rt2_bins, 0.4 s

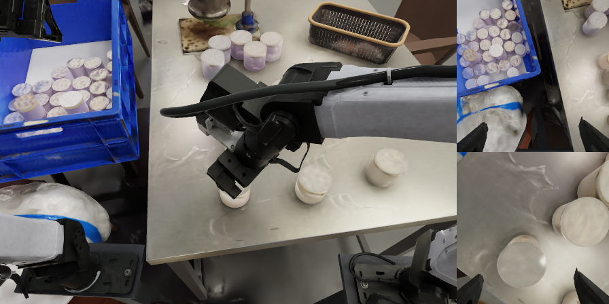R 178 16 101, 23 26 -94, 80 -61 2, 91. L 276 343 313, 51 1 -86, -1 -100 -2, 92. Camera -95 9 565, 55 5 -83, 5 -100 -3

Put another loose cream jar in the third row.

0 129 128 128 129 129 127 1 128 128 128 128 128 128 0
